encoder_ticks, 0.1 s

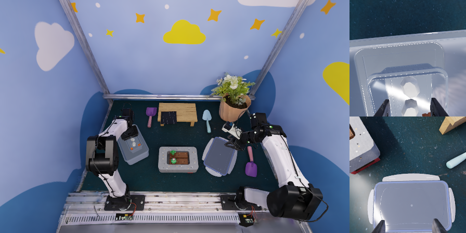R joints -6 72 68 -69 -32 -60, 259 -242 204, 30 48 -82, 85 -52 0, 47. L joints 2 102 70 -45 -5 -21, 369 330 61, 22 11 -97, 42 -91 0, 42. Camera -121 65 880, 63 -2 -78, -1 -100 2
1979,2869,2822,1262,1685,1363,47,2066,3211,2850,1540,1986,1808,42

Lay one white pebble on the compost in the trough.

1979,2869,2822,1262,1685,1363,47,2061,3199,2782,1642,1972,1807,41
